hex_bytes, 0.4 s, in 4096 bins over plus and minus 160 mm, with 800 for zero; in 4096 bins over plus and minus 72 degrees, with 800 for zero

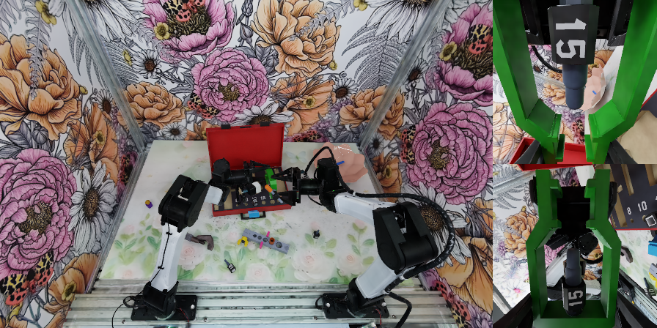R 109 682 479, -98 16 13, 10 93 -36, 76. L 87 718 566, 99 -6 12, 10 93 -35, 52. Camera 881, 1 76 65, 100 -1 0

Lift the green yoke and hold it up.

8057FE8037FF7FF8069FD7FF810800800800800E21
